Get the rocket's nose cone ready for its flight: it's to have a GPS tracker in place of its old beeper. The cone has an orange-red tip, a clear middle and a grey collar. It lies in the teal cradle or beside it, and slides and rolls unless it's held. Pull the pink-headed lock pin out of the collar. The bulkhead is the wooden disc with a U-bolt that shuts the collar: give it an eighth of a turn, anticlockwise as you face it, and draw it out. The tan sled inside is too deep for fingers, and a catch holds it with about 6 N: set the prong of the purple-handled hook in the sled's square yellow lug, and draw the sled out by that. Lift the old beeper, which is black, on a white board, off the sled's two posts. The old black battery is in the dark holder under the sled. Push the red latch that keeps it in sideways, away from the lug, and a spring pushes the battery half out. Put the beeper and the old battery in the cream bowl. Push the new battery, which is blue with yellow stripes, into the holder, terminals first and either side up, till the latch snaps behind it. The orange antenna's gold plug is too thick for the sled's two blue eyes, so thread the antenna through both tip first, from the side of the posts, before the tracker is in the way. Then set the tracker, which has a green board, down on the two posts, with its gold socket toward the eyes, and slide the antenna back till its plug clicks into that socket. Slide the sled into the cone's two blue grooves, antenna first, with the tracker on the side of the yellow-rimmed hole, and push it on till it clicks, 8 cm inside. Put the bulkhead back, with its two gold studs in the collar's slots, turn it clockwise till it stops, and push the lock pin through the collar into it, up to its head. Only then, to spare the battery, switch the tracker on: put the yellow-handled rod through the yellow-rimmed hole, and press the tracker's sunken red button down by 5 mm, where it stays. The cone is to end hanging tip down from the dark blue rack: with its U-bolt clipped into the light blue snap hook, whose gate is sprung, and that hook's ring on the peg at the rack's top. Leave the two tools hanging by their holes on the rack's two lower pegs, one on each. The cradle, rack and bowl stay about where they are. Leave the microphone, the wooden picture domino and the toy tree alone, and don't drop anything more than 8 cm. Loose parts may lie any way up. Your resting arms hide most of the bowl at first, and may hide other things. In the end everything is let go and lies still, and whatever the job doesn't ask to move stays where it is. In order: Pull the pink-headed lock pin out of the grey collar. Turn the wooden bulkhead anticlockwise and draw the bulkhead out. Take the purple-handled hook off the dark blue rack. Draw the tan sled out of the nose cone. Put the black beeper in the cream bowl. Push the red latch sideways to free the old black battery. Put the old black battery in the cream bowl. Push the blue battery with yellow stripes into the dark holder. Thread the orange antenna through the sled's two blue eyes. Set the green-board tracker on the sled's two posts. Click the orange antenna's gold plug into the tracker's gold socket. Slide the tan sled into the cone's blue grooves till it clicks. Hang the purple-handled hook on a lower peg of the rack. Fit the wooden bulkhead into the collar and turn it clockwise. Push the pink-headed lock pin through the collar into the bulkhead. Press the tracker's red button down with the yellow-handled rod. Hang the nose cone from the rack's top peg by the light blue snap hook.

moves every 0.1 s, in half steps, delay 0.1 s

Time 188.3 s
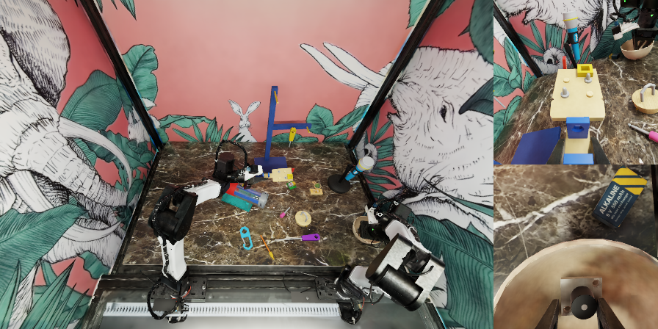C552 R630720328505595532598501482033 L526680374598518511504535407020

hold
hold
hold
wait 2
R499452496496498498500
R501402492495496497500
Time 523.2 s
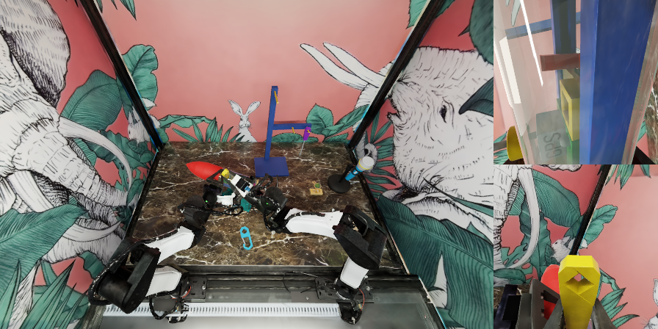C552 R485650355421477557561464570022 L479670368533496594483598510070

R501512504496502495490 L499492498
R501512504 L497492500
R501512504 L497492500
R501510504 L497490500
R501510504 L497490500
R500508503 L497488500
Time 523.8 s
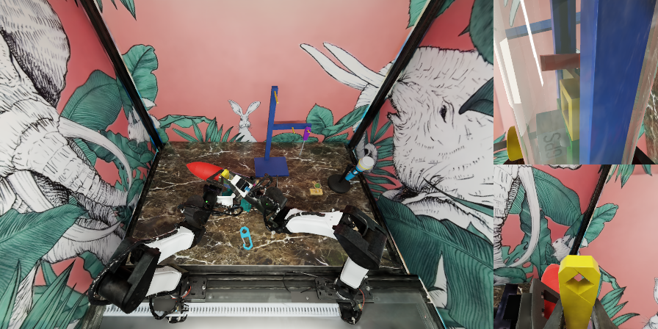C552 R485650355421478557561464571022 L479670368533497594483598509070

R500508503 L497488500
R501506504 L500486500
R501506504 L500486500
R501504502 L497486500
L497484500
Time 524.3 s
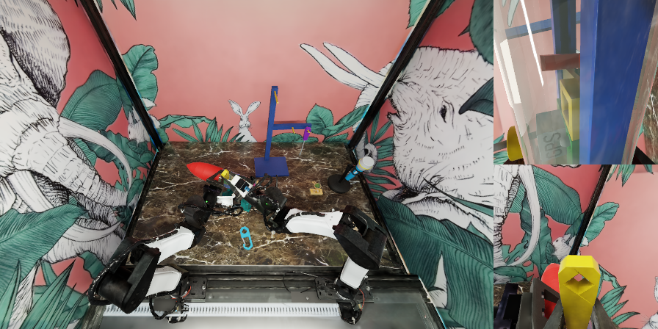C552 R485651355421479557561464571022 L479671368533498594483598508070

L497484500
R500504503 L500484500
R501506504 L497484500505500496490
R498510504 L499484498505500496490
R498514504 L500484500505500496490
R498514504 L502482499505500496490
R498512504 L500482500507500496490
R498510504 L499480498507500496490
R498510504 L499478498507500496490
R498510504 L500478500507500496490
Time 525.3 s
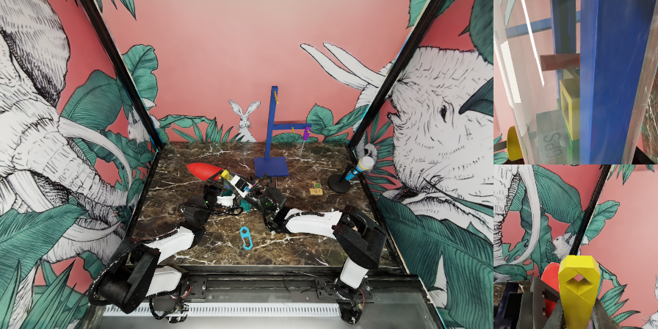C552 R485652355421479557561464571022 L479672368533499594482598507070

R498510504 L500480500507500496490
R498510504 L500480500507500496490
R500510506 L500480500507500496490
R498512507 L502480499507500496490
R498514507 L500480500507500496490
R497516508 L500480500507500496490
R495518510 L500478500509500495490
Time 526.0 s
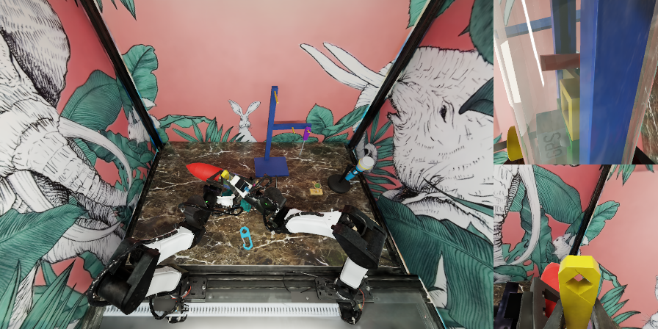C552 R485652355421479557561465571022 L478672368532500595482598507070

R495518510 L502478499509502495490
R497516508 L502478499509502495490
R497514508 L504478499509502495490
R497514508 L506478498509504495490
R497514508 L504478499510502496490
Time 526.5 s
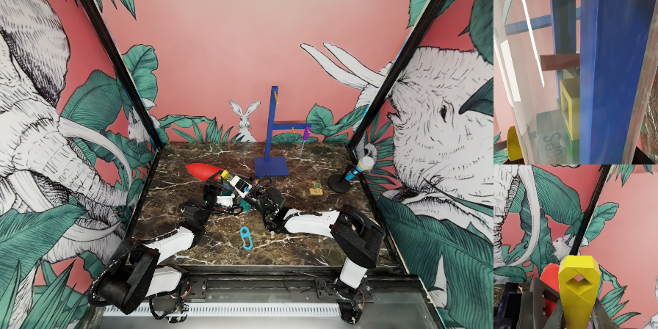C552 R485652355421477557561465571022 L478672368531500595482598506070

R497514508 L502478499510502496490
R497514508 L502478499510502496490
R497514508 L502478499510502496490
R497514508 L504478499510502496490
R497500505 L504478499510502496490
R494484502 L502478499510502496490
R496476501 L500478500510502496490
R498470501 L502478499510502496490
R500462500501504502490 L504478499510502496490
R500458497 L504476499510502496490
R502452493504504505490 L500478500510500496490
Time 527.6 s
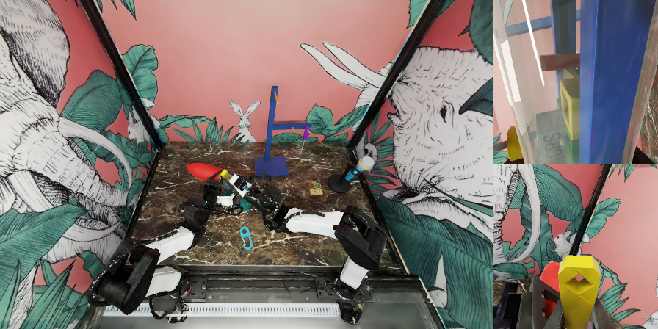C552 R484651355421482558560465571022 L478672368532500595482598506070

R504444489504502505490 L499478498510500496490
R503436485505502506490 L499480498507498496490
R503428482507500508490 L494480500507498496490
R502420477509500511490 L493480501507496496490
R503412473512498511490 L490482501507494496490
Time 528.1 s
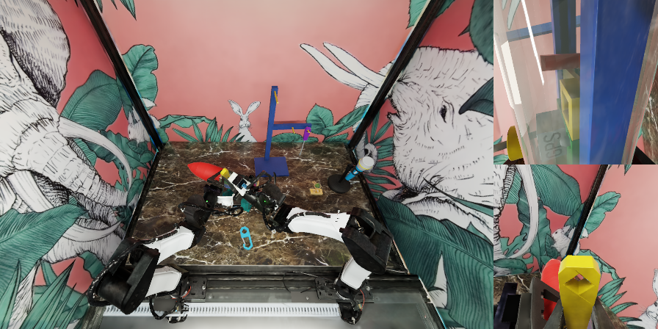C552 R485651355422487561561465571022 L480671368535499594483598508070

R503396461512496514490 L492484499507494496490
R504380452513492518490 L490486501506494498490
R501386455514490519490 L487490503504494499490
R500394460515490521490 L483498504502492499490
R500400463517490523490 L481506506498490501490
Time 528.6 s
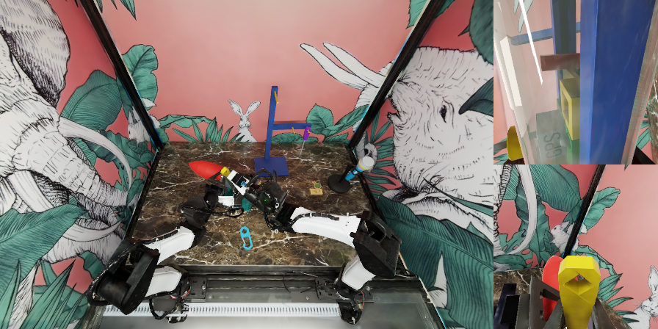C552 R486648354423491563561464570022 L482668367537494593485598512070

R500402463517490523490 L481508506497490500490
R498402464517490523490 L483508504497492500490
R498402464517490523490 L484508506498492501490
R500404466517490523490 L485510505496494501490
R501412470517490523490 L491516502494496502490
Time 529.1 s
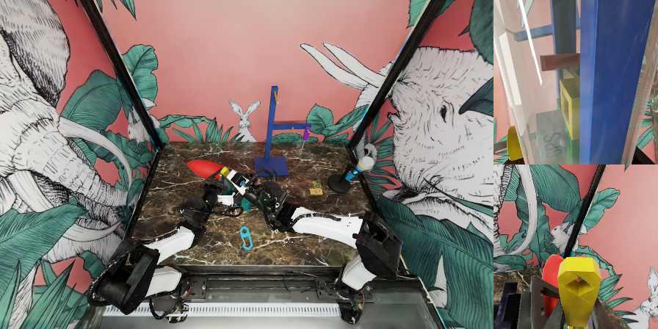C552 R486645353423491563561464570022 L480666368535492593486598514070

R502430477514492519490 L500522500491500505490
R501446486512494516490 L511526498491504505490
R498458489509494513490 L528524492491512505490
R498468491509494511490 L533522490494518505490
R499478493507496508490 L529518491494516505490
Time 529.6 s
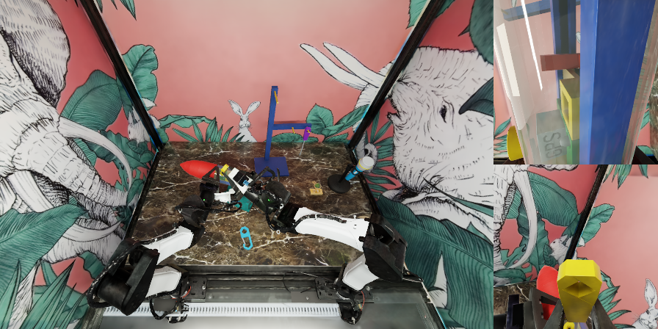C552 R486638351423483561563465570022 L475667370525492596485598512070

R498488494504496505490 L528512492497514503490
L522510492497512503490
L515506495498508501490
R498506501 L504506499
R500506503 L500504500
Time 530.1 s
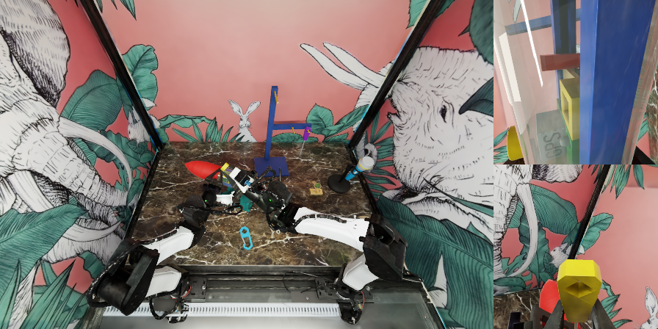C552 R486635350422478559562465570022 L478668368532495595485598511070

R500506503 L497504500
R498508501 L497504500
R498506501 L497504500
R498506501 L497504500
R500506503 L497504500
R498506501 L497504500
R498506501
R498506501
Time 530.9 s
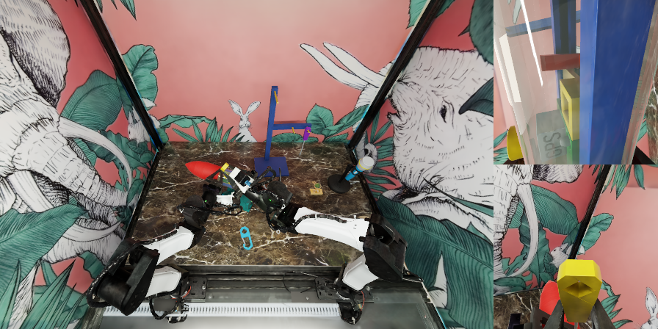C552 R486635350422478558562465570022 L478669368533495594484598511070

R500506503
R500506503
R521514521492508497490
R544520539485514497490
R564526553479520497490
R563522546480520499490
R566530543477520498490
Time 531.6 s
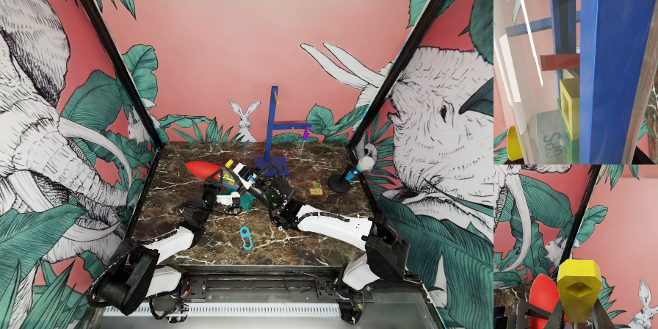C552 R491636355425482564566467568022 L478669368533495594484598510070

R565544544476522497490
R571556552473524497490
R563550546476522497490
R565548544476522500490
R566546543477522501490
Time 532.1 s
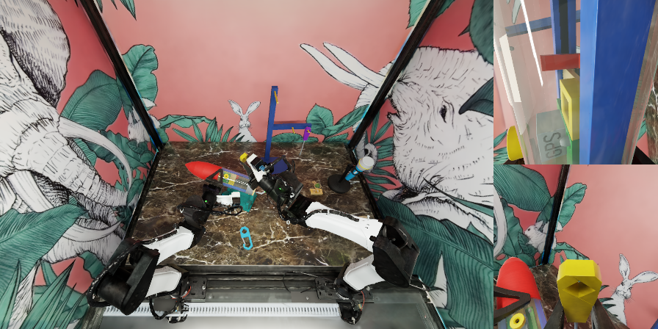C552 R502641364434491574573473562022 L478669368533495594484598510070

R577548550476526502490
R562540539480522501490
R558544537480520501490
R560548538480520501490
R566556546477524501490
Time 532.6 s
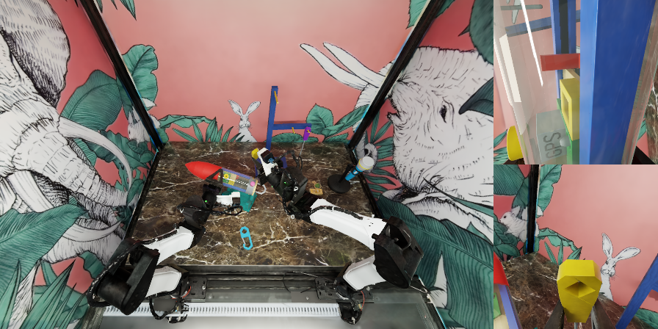C552 R513646373444498583581479555022 L478669368533495594484598510070

R558552540480522501490
R558552540481522503490
R562554544481524503490
R573558554479528503490
R578566560476530502490
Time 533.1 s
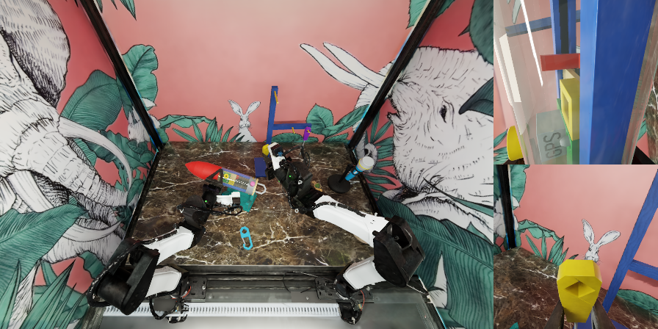C552 R524650381455504589588485545022 L478669368533495594484598510070

R575566559477530504490
R574558561478530505490
R572550559481530509490
R574544558482530507490
R574544555484530509490
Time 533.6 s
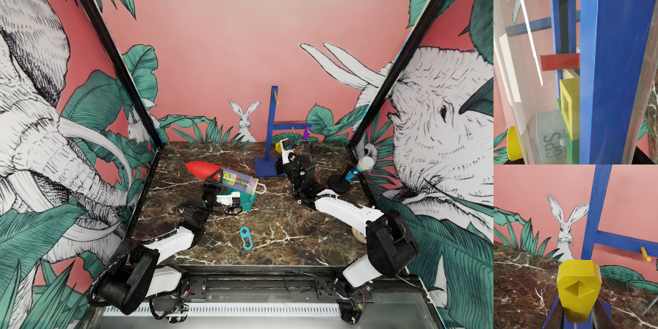C552 R539660392471515595595491530022 L478669368533495594484598511070

R552538539487522506490
R552540539487522506490
R556542544487524506490
R566544552485528507490
R558540543487524506490
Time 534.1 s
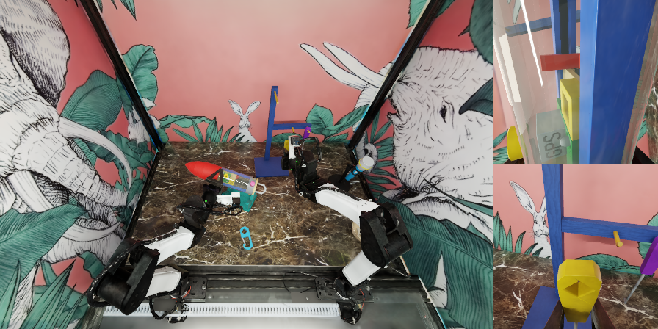C552 R549665401484521597598496517022 L478669368533495594484598511070

R545538537488520505490
R533532535491516505490
R530528538493514504490
R532528534493514504490
R525524523494512502490
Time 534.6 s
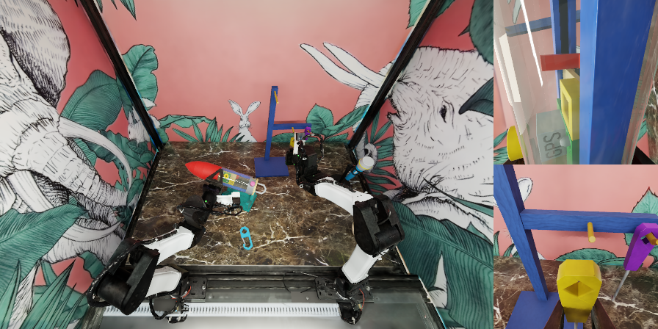C552 R556670409493525596600499508022 L478669368533495594484598511070

R515516521497508503490
R507510520
R505508522
R504508523500504500490
R505510522
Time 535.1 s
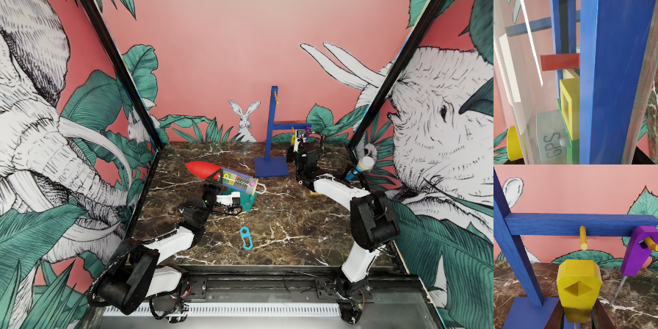C552 R558670412495525597600500505022 L478669368533495594484598511070

R504512523
R504512517
R505512512
R508514506
R508516506
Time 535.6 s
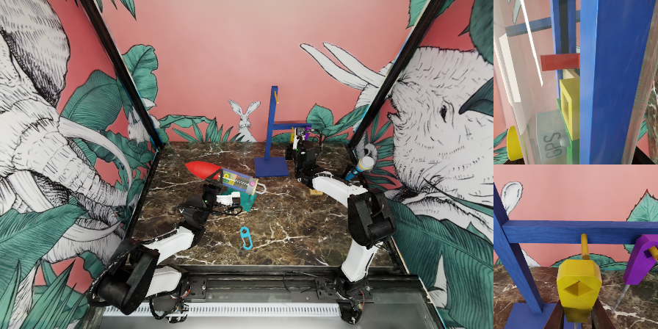C552 R557669415495525597600500505022 L478669368533495594484598511070

R507514505
R505510503
hold
hold
hold
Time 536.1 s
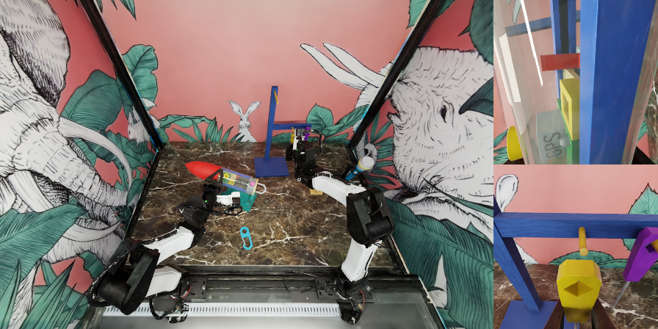C552 R558672415496526596600499504022 L478669368533495594484598511070

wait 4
R500498506
R502498511502500499490
R502500514
R503502516
R500502516
R499500514
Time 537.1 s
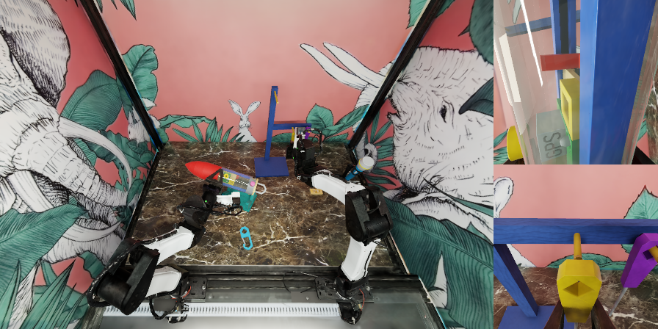C552 R559671418497525597600499503022 L478669368533495594484598511070

R498502507
R496504501
R496506498
R494506500
R494506500
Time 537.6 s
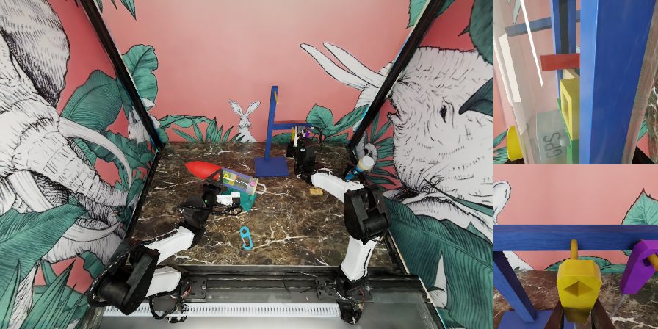C552 R559670419498525597600500502022 L478669368533495594484598511070

R494504500
R494504500
R496502498
hold
hold
